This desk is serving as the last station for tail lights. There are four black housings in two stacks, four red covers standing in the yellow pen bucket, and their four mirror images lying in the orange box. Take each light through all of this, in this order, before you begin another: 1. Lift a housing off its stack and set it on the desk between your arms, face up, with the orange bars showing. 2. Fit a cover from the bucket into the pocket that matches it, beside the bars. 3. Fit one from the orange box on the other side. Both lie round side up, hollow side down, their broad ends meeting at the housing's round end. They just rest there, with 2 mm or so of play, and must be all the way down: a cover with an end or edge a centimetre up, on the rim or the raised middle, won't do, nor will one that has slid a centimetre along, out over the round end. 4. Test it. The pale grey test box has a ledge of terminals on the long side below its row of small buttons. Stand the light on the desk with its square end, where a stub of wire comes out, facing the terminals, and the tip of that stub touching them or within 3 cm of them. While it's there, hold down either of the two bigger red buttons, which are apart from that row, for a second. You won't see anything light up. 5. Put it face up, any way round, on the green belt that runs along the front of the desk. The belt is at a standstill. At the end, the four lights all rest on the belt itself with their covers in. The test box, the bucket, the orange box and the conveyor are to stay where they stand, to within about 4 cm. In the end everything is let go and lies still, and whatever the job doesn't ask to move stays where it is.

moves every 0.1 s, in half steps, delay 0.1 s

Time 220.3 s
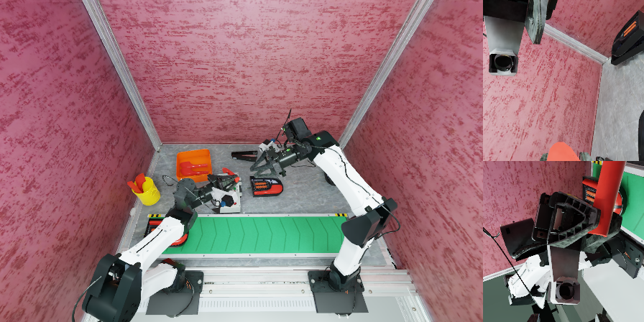C551 R510636346412541478543590495034 L499650350587495548526589463018

R499500487486498499500 L518412389560538473490
R496500491489498502500 L506432421544524479490
R496498493491498502500 L498456448528514486490
R496500493493496503500 L495476468516508491490
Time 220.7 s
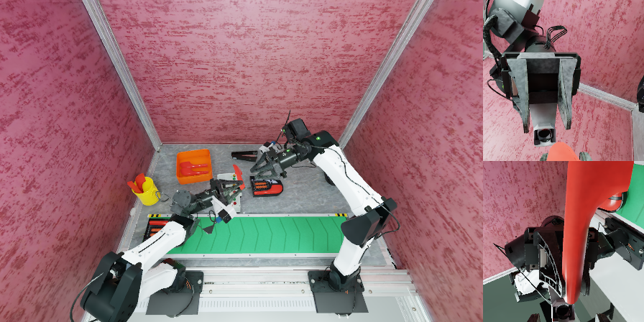C551 R510636345412541476544589489034 L503640337593475529531593481018

R497502495 L495488476510504494490
R497502497 L496494481505504495490
L496496483
L497494485
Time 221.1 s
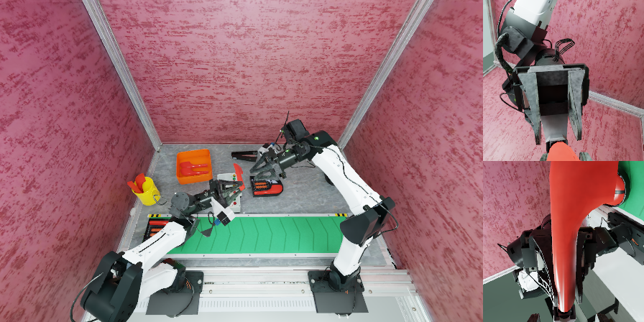C551 R510636344412539473544589486034 L502639335593472526532593484018

L496492489
L497492493
L497494495
hold
